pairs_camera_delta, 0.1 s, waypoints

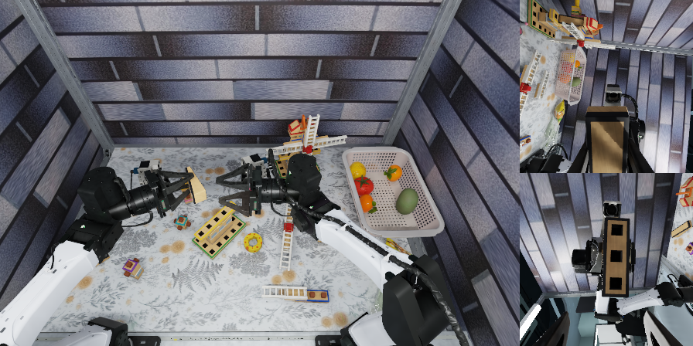R -85 40 657, -100 -1 -2, -2 71 71, 65. L -169 22 690, 85 -34 41, 3 -74 -67, 31. Camera 874, 0 -64 -77

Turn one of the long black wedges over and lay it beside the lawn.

R: position x=-1 y=+1 z=+1 rotation rx=-0.2 ry=+0.7 rz=-0.2 grip=+1 | L: position x=+1 y=-3 z=-11 rotation rx=+2.4 ry=+0.8 rz=+0.9 grip=-31
